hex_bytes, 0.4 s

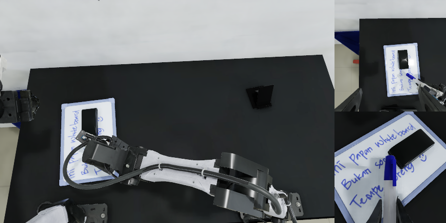R -208 736 134, -54 77 34, 51 -3 86, 18. L -351 494 198, -2 89 46, 100 0 5, 82. Camera 807, 0 94 34, 100 0 0

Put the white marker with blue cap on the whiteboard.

8D576D9519707F7656F2B8008008008008008001AC
